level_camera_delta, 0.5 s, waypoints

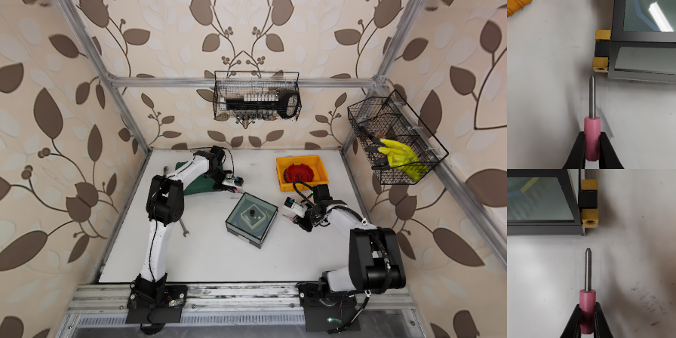R 183 836 396, -44 87 24, 49 1 87, 13. L -94 826 546, 53 84 -8, -38 16 -91, 13. Camera 885, 0 78 63, 100 0 0

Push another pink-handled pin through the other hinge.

R484496508502499502487 L500500500500500500487
